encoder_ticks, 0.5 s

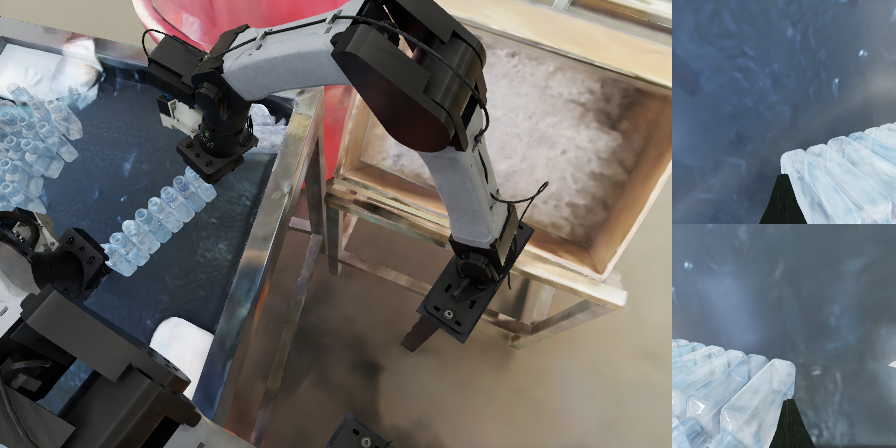R joints 11 116 79 -39 -16 17, 409 -67 37, 17 32 -93, -6 -94 -33, 0. L joints 1 128 95 -53 23 6, 441 132 30, 8 -39 -92, -12 -92 37, 0. Camera 44 108 732, 22 -30 -93, -81 -59 0
2168,3372,2950,1602,1860,2246,0,2058,3503,3134,1445,2305,2116,0

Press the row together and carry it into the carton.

2172,3305,2996,1534,1857,2257,0,2036,3423,3172,1379,2311,2118,0
